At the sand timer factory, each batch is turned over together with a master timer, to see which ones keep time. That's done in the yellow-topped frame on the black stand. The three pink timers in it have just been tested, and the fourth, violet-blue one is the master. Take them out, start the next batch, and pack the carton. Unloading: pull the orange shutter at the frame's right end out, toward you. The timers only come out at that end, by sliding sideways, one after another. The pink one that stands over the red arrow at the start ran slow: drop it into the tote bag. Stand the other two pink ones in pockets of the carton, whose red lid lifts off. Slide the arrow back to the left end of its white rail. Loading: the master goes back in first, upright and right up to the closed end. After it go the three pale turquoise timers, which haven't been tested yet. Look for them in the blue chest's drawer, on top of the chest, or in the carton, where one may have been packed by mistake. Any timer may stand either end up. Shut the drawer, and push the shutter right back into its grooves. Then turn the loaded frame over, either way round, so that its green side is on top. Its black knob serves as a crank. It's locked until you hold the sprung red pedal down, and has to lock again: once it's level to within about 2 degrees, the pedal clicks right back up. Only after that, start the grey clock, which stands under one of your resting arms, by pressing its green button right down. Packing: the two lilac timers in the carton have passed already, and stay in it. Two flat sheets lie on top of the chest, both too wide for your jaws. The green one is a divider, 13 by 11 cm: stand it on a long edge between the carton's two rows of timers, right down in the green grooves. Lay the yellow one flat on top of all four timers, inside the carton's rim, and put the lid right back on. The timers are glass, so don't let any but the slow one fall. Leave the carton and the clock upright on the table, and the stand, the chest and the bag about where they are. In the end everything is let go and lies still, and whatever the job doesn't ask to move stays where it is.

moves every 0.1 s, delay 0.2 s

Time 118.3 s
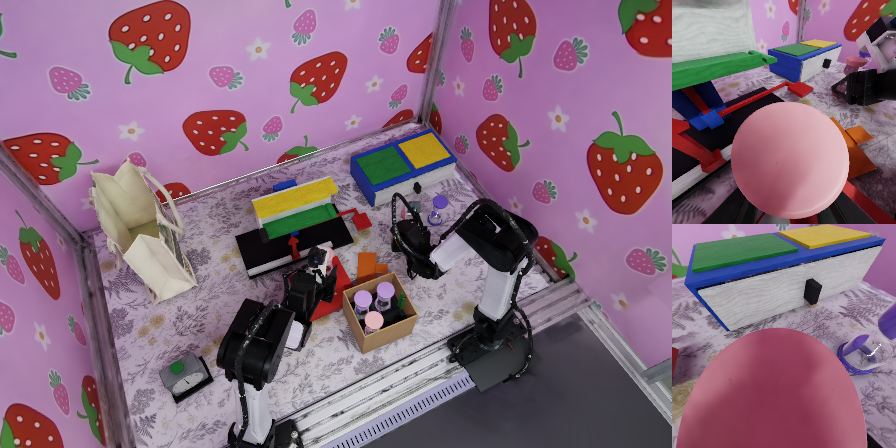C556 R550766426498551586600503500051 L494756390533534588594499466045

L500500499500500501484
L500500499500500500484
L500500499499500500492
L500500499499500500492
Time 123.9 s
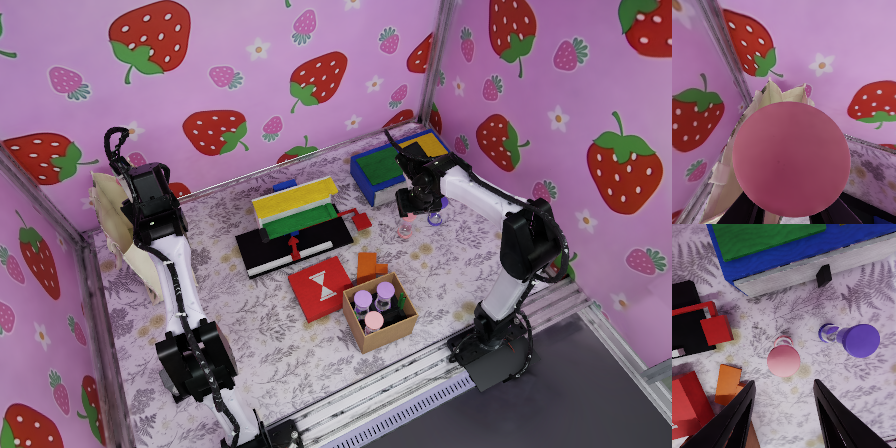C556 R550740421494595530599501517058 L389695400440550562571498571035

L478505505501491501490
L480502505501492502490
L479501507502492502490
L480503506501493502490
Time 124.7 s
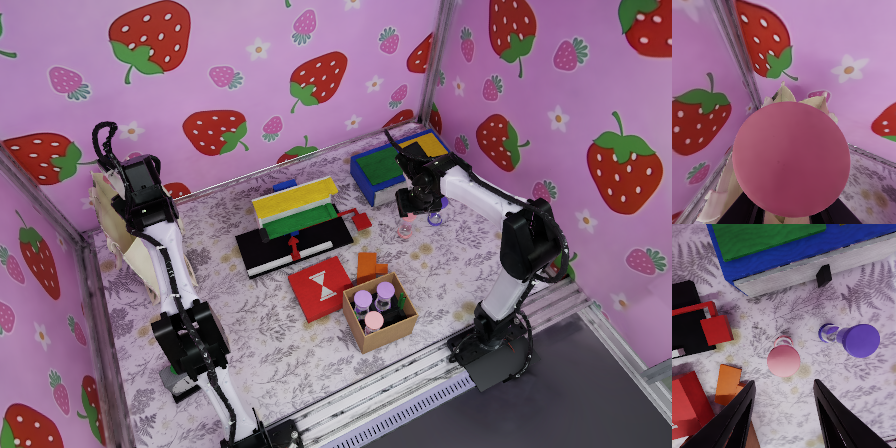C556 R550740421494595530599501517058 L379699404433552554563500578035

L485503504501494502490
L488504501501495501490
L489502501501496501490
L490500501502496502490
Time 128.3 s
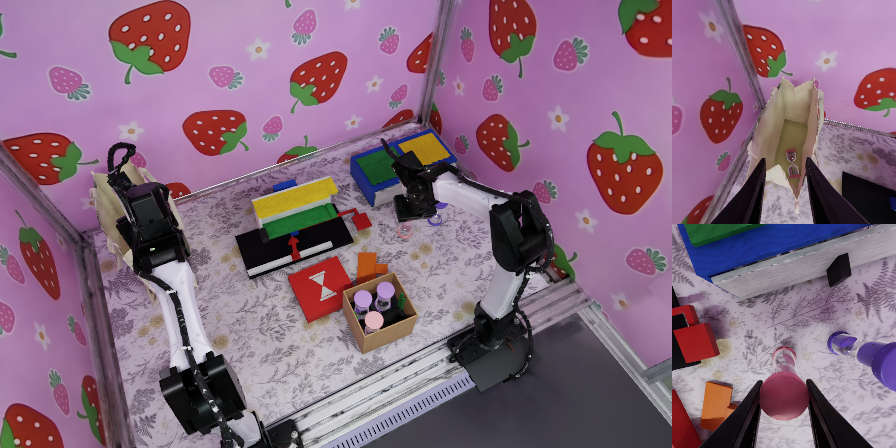C556 R549751425494595530599501517043 L393689384437546563573507568038

L528497485501512508484
R499491495498499501490 L530495489503512509485
R497483491497499503490 L532501489502512509488
R496475487495498504490 L538511485500513509491
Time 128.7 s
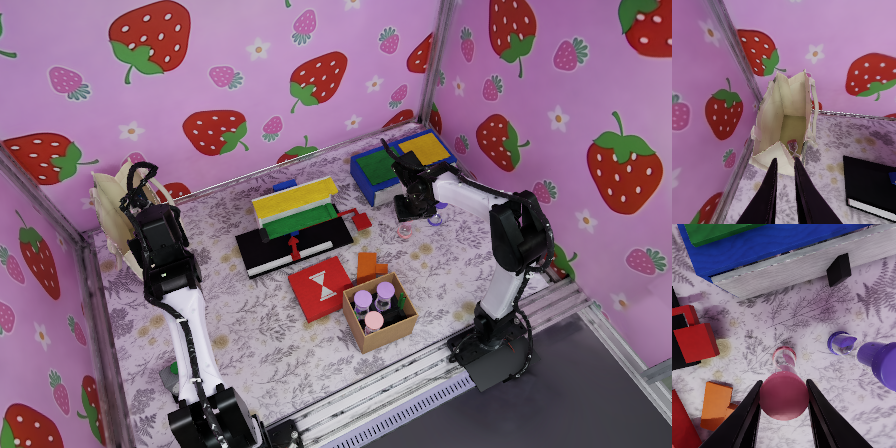C556 R549751425494595530599501517043 L400691377440543567578513561014

R496476490497499504490 L529504490501510508495
R490469488499498509490 L527503492502510509500
R485466482500497514490 L529507494502510509500
R480461478500496518490 L535516490500511510500
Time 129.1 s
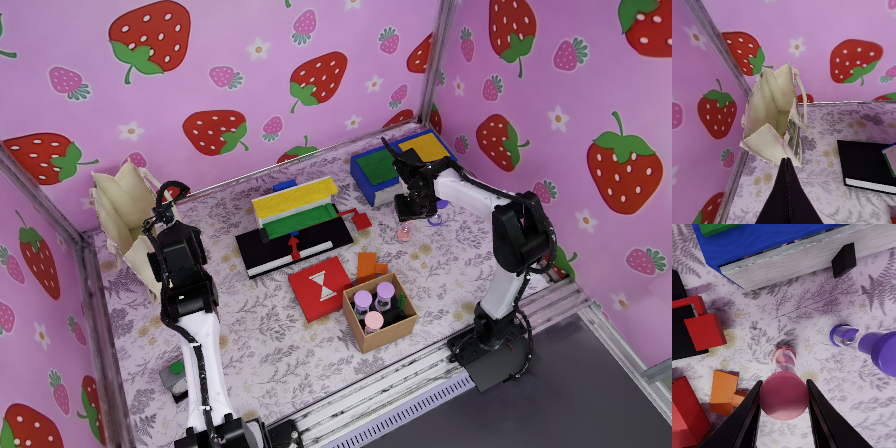C556 R549748422492597525598504518043 L410696372445542572583520552000

R483468483501497514490 L525508493501508508500
R485470479499496514490 L524506495501508509500
R485471474498495514490 L525509497501508510500
R483465467498494516490 L533519496500509510500
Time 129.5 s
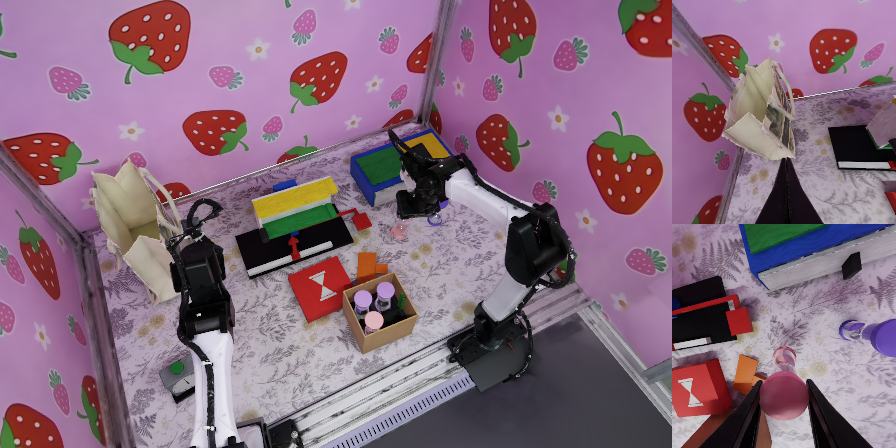C556 R546739417479594526597516521043 L420702369450540577587527542000

R486471473499495513490 L524512497501507508500
R488473471499495511490 L522509499501506508500
R490476469498495510490 L523510502502507509500
R490472464498494510490 L531518502500509510500
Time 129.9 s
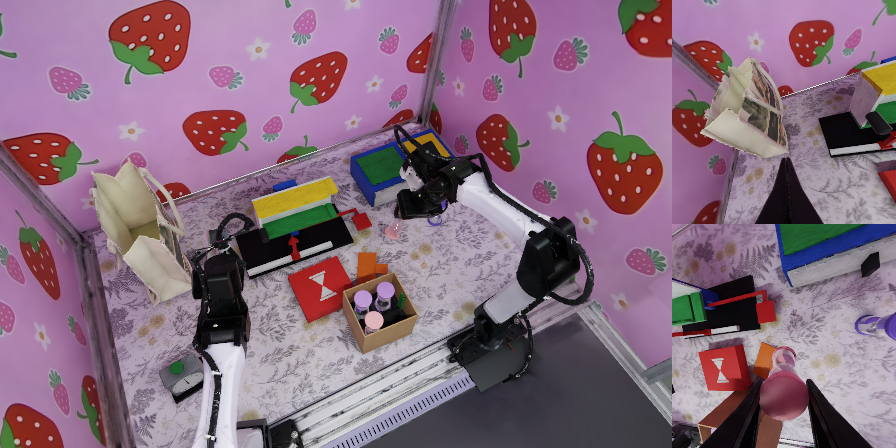C556 R542729411466591525593528526043 L430709368455540580588535533000

R492476471498495509490 L523513501501507508500
R493476470499495507490 L522511504501507507500
R493476469499494506490 L524511507502508508500
R493471464500493506490 L530519509500510509500
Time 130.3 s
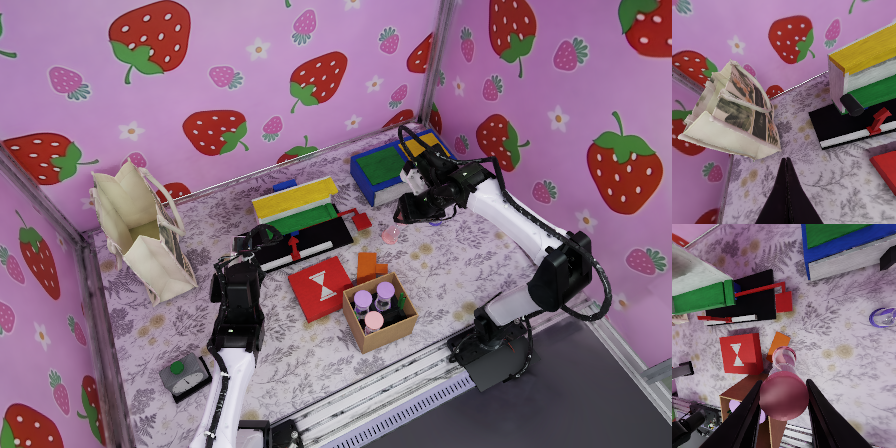C556 R540723403458588523589535531043 L439716369459539582588542523000

R494473471501495506490 L525518507499508507500
R496472472502495505490 L523518509499507507500
R497474470502495503490 L524517512499508508500
R497473466503494502490 L530523514498510509500
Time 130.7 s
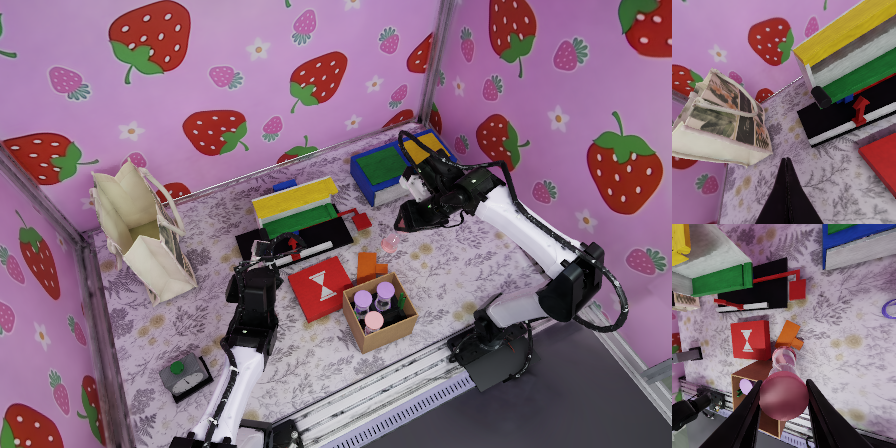C556 R539718394454587519585537536043 L447722371464539585586549513000

R499475472503495502490 L524520511498509507500
R501479473504495500490 L523518512498509507500
R502482472504495497490 L523517515498509507500
R501483467505493495490 L528523518496511509500
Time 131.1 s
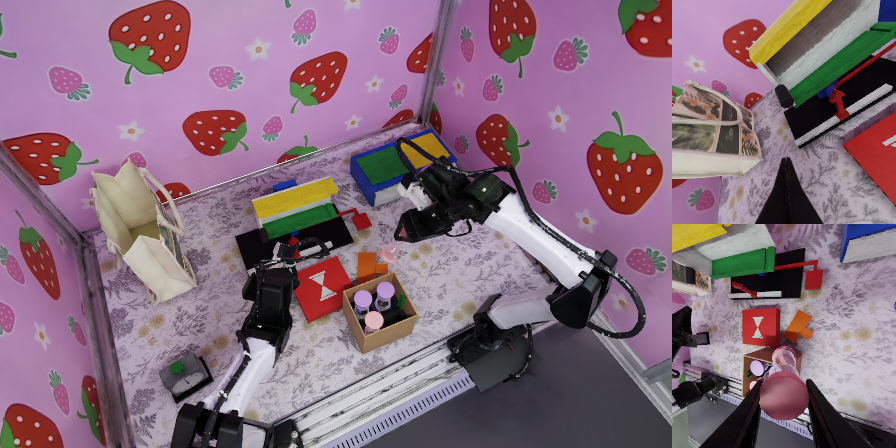C556 R538712384451586517581538544043 L456730375469542585583556502000

R503484474504495497490 L524518516497509507500
R504489477504496496490 L523513519497509507500
R504493477504496494490 L524509524498509507500
R501495473504494492490 L528513529497511507500
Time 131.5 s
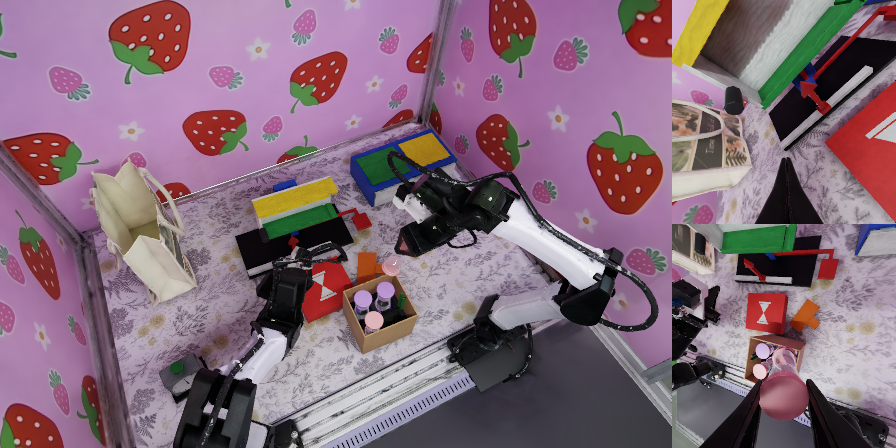C556 R537709374454588514578532554043 L463741378474548584577563489000

R501494480503495494490 L523512523497509506500
R501500483503496493490 L521512525496510506500
R500506482502495491490 L523511530495511506500
R498509477502493490490 L526514536493513507500
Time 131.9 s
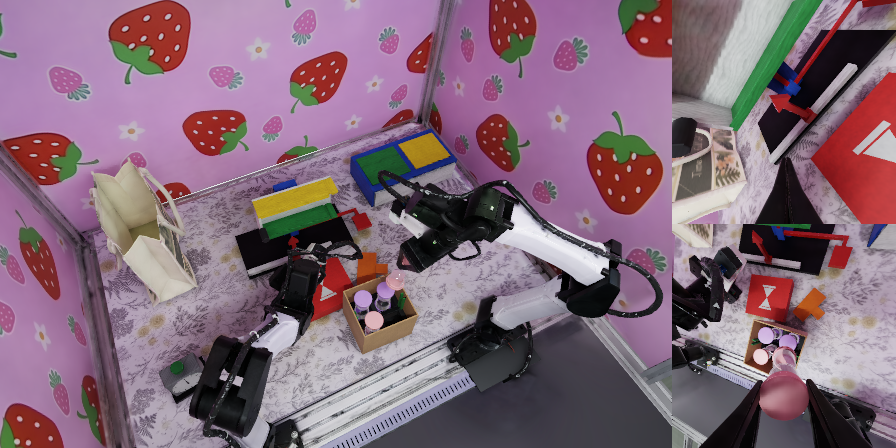C556 R537709365459591512574525562043 L469747385476551582570568479000

R498505485501496493490 L521512524494511505500
R498506487501497493490 L519511524493510505500
R497508486501496493490 L518510527494509504500
R497505489501496495490 L516507524495508503500
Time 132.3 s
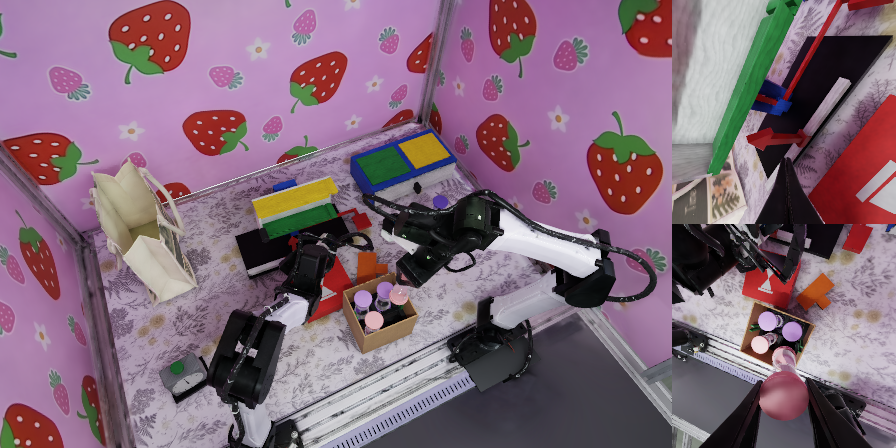C556 R537712358468594508570518569043 L474751395479554581564571470000

R497501494501498498490 L511508511496506501500
R498498500 L506506499497505500500
R498503502503509498490 L505504499498504500500
R497510503506517495490 L505503499498503499500
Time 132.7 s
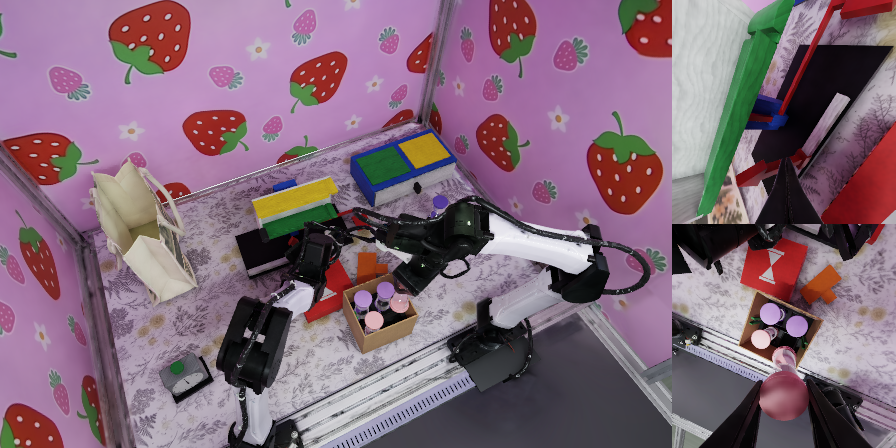C556 R536715355472596506568515572043 L478752402480556580560572465000

R495518500507521491490 L505503499499503499500
R494524498508522488490 L504503499
R495529497508522487490 L503501500
R496530497507520487490
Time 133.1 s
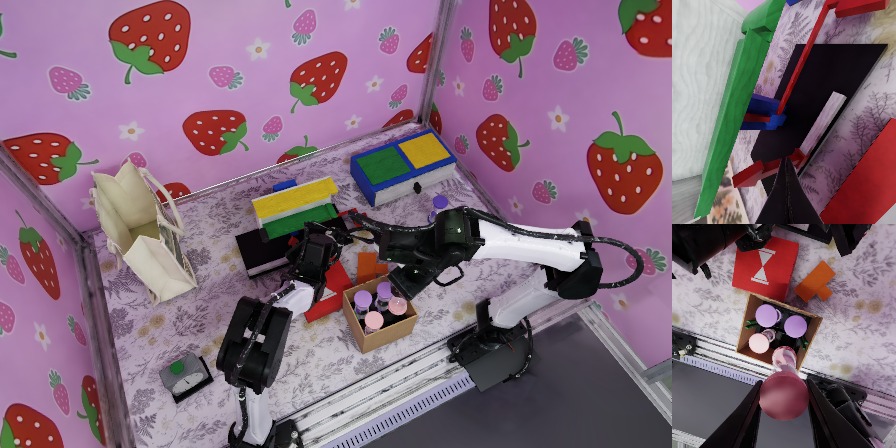C556 R534718353479597512575509565043 L478753401481557580559571463000

R499521500506516492490
R500518503505514494490
R501515503504511495490
R501517503503510495490
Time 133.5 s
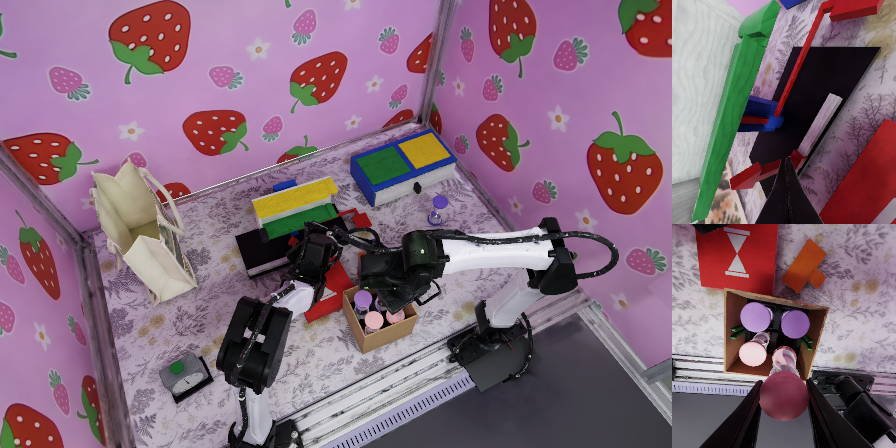C556 R532727351493598517585496553043 L479753401483557580559571462000

R501517502503508495490
R501513502503506496490
R501510503503506496490
R501509503503506496490
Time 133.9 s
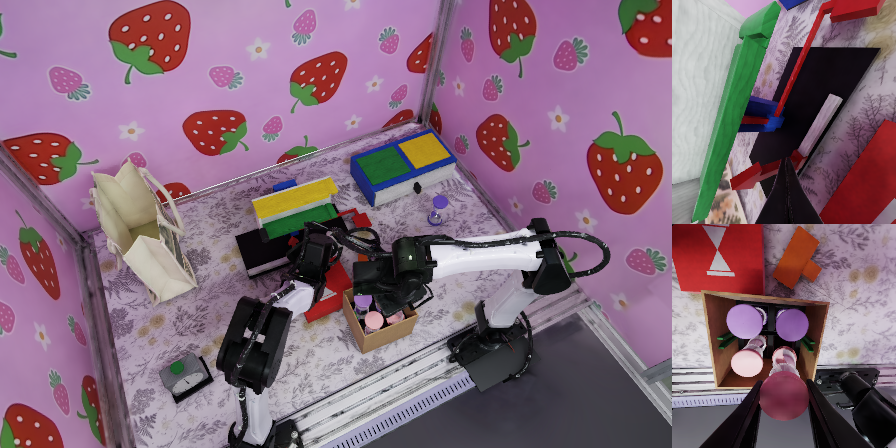C556 R532731351499598518589492545043 L479753402483557580559571462000

R502510503503506496490
R503511503503506496490
R503511503502505496490
R503508503502504496490
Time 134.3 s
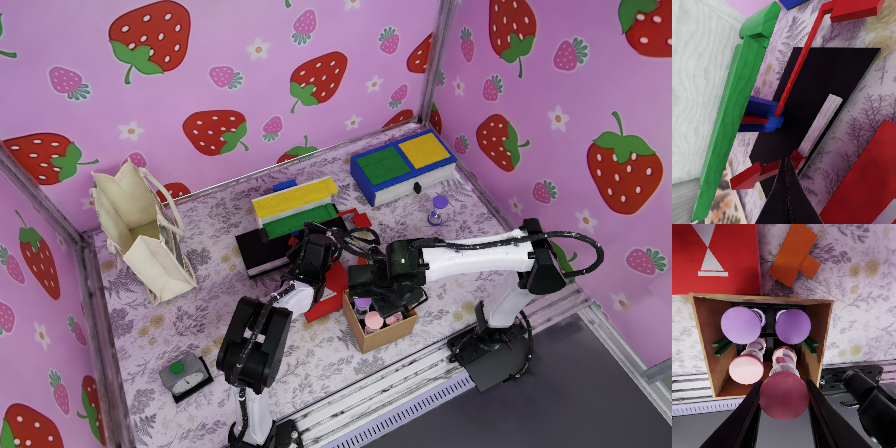C556 R531734351502598518590490542043 L479753402483557580559571462000

R503505502502503497490
R503503502502502497490
R504502502502502498490
R504502502502502498490
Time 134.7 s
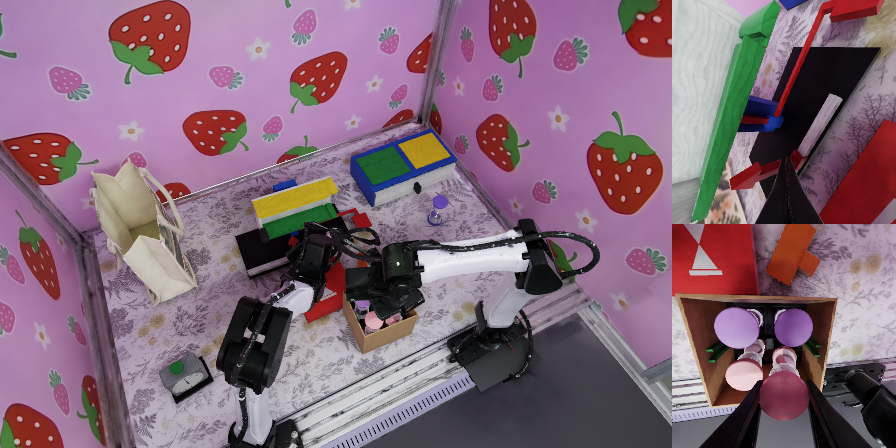C556 R531736351504598518591489540043 L479753401483557580559571462000

R504502502502502498490
R504502502502501498490
R503501502502501498490
R503501502
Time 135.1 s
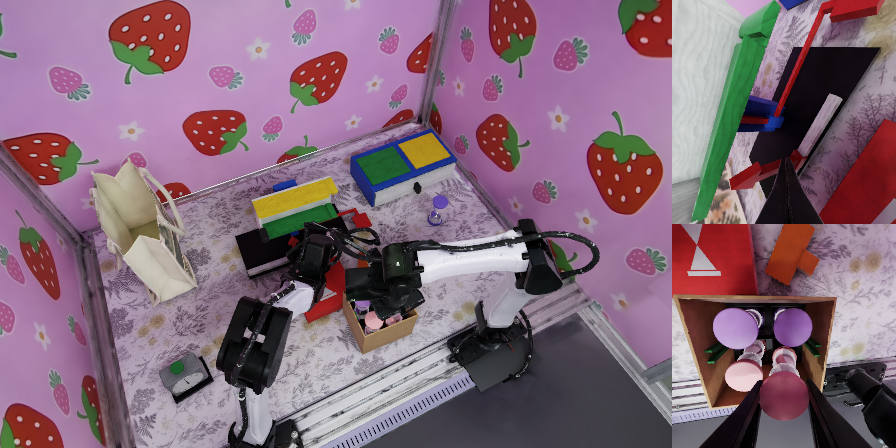C556 R531736351504598518592489539043 L479753401483557580559571462000

R502500502
R503499501
R502499501
hold
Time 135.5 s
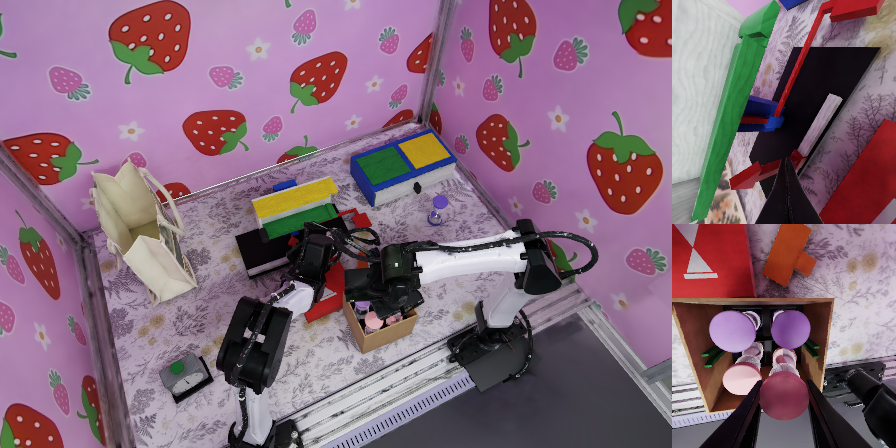C556 R531736352505598520592487537043 L479753401483557580559571462000

hold
hold
hold
hold
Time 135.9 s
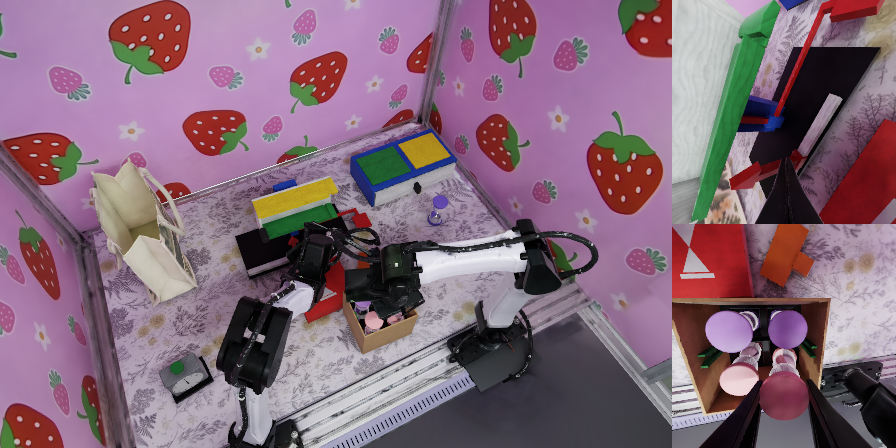C556 R532736352506598520592486537043 L479753401483557580559571462000

R500508500
R500515500
R500517500
R496511500
R493504500499500504490
R488504501499500504490
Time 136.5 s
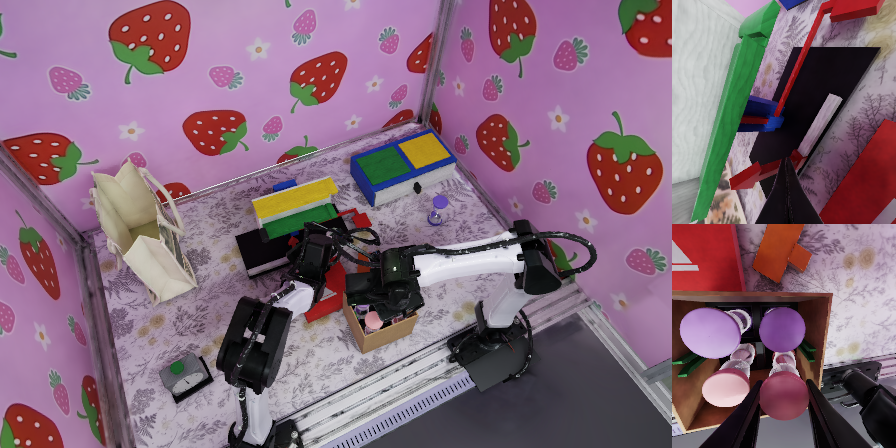C556 R534740352509597520591483537043 L479753401483557580559571462000

R485503502499499504490
R482503503499499504490
R481503504499500504490
R483503503499500505490
R486502502499499505490
R489504500499499506490
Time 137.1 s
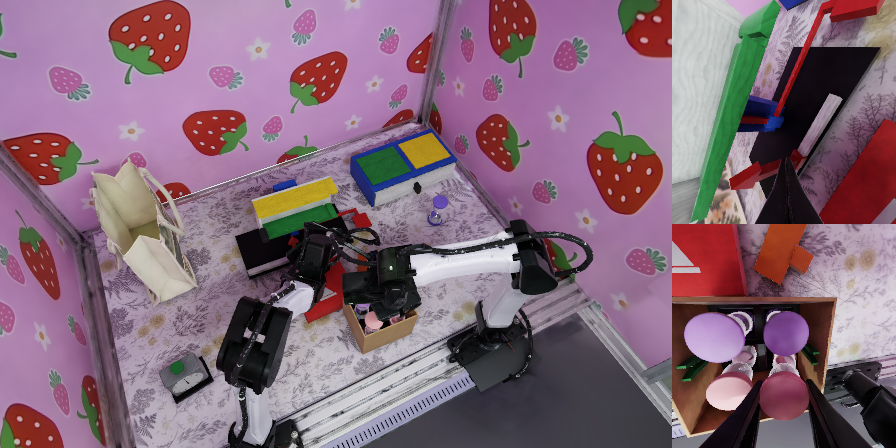C556 R532740353510597520591483537043 L479753401483557580559571462000

R494506499500499506490
R498507498501499506490
R499506498501499507490
R499501499501499507490
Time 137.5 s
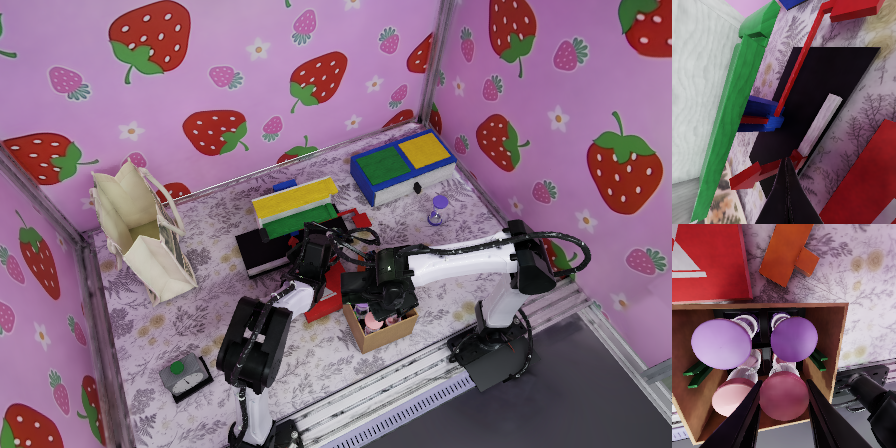C556 R531742353508598520592485537043 L479753401483557580559571462000

R499498499501499506490
R498497499501499504490
R497497499500500504490
R497496499500500504490
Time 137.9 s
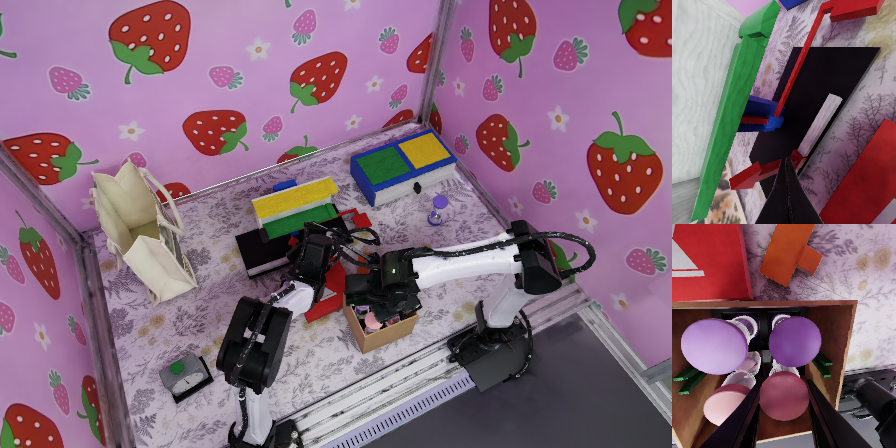C556 R531744353505598521592488537043 L479753401483557580559571462000

R497497499500500504490
R497497499500500504490
R497497499500500503490
R497498500
R498499500
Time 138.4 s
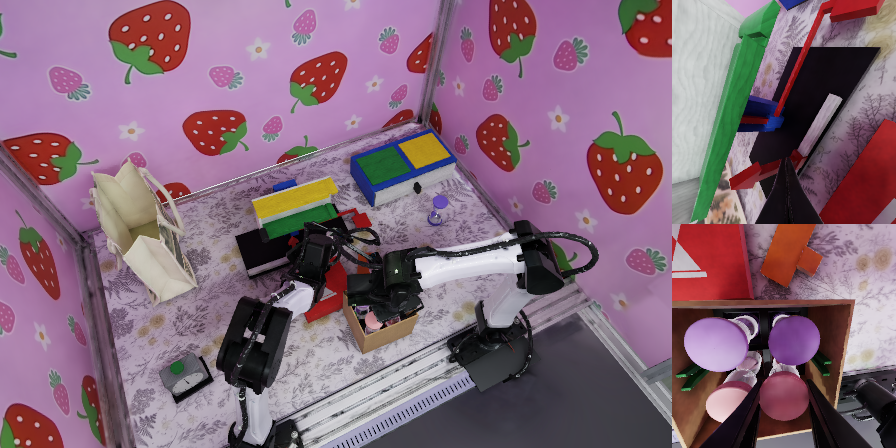C556 R531743353503598521592489537043 L479753401483557580559571462000

R498500500
R498500500
R498500500
R498500500
R498500500
hold
R498502500503501507490 L498507510
R497504499505502514490 L495513520
R504506498506501516490 L495512519
R507506497506501516490 L495501514
